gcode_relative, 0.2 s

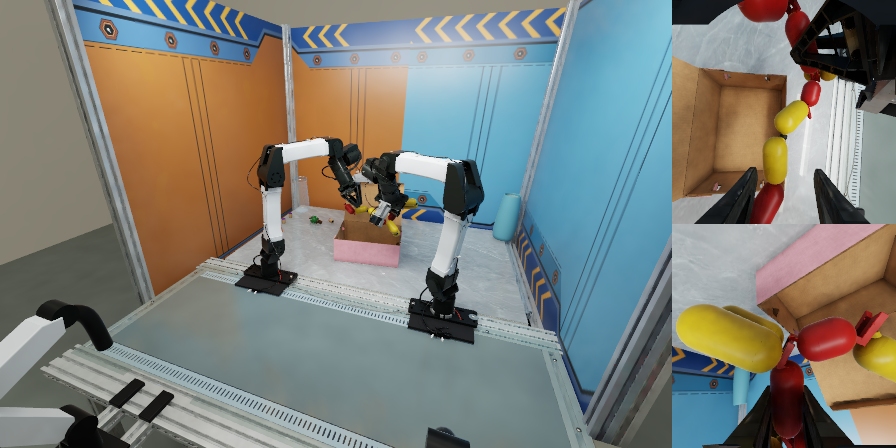R 226 -99 231, 57 -9 -82, 35 92 15, 25. L 231 41 246, -6 -54 -84, -98 -14 17, 53. Camera -828 -270 634, 86 33 -39, 36 -93 0

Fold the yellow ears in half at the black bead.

T1 G91 G1 X-0.2 Y0.3 Z0.2 A0.0 B0.0 C0.0 S0.0
T2 G91 G1 X-0.2 Y-2.9 Z-5.1 A0.0 B0.0 C0.0 S52.3
